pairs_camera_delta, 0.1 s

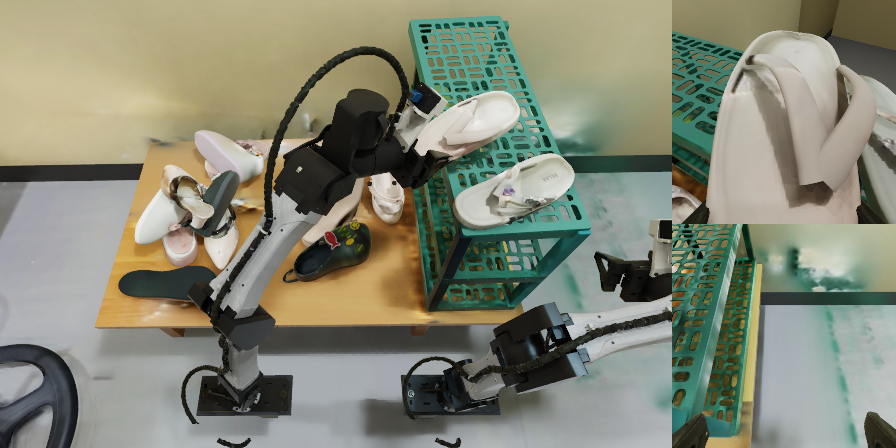R 527 61 731, 2 -45 89, 100 -2 -3, 93. L 163 -130 671, 84 -22 49, 48 73 -49, 68. Camera 981, -2 -50 -87

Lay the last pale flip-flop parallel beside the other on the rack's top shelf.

R: position x=+0 y=+0 z=+0 grip=+1 | L: position x=+47 y=-32 z=-11 rotation rx=+7.9 ry=+5.8 rz=-5.9 grip=-42
